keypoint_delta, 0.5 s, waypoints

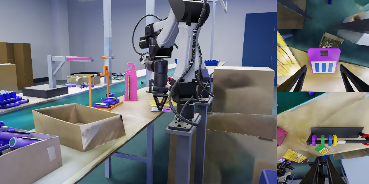R 109 119 1445, 10 99 -9, 64 0 77, 20. L 95 238 997, 0 100 0, -8 0 -100, 84. Camera 258, 0 18 98, 100 0 0

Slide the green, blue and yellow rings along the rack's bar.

R504523497502501504495501498 L498477497504496486508504494
